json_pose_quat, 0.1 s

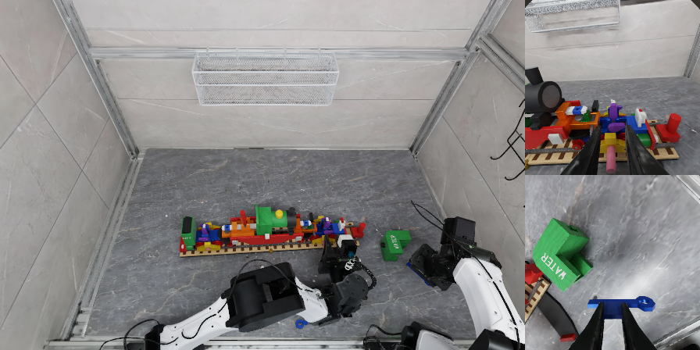R 204 -381 90, 30 -8 -95, -71 -68 -17, 21. L 285 -144 109, 100 6 0, 6 -100 -7, 30. Camera -120 65 888, 64 -1 -77, 0 -100 1
{"right": {"position": [0.204, -0.381, 0.090], "rotation": [0.024, -0.904, 0.397, -0.156], "gripper": 0.021}, "left": {"position": [0.285, -0.144, 0.109], "rotation": [0.047, -0.708, 0.002, -0.705], "gripper": 0.030}}

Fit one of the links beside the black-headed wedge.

{"right": {"position": [0.238, -0.352, 0.114], "rotation": [0.106, -0.913, 0.357, -0.167], "gripper": 0.011}, "left": {"gripper": 0.031}}
